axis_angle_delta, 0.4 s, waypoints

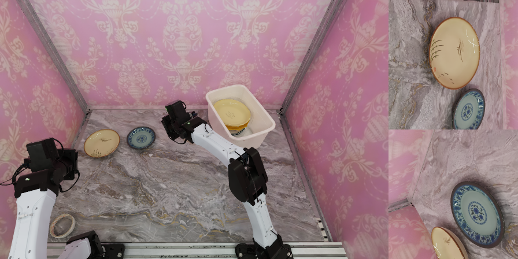R 475 73 183, 60 48 -64, -51 -39 -76, 29. L 277 393 229, 70 22 -68, 71 -8 70, 29. Camera -109 -46 883, 62 0 -78, 0 -100 0

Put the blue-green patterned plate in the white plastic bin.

right position: -0.9 7.5 -6.7; rotation: 0.35 -0.51 0.78 8.0; gripper: 2.9
left position: 0.0 0.0 0.0; gripper: 2.9
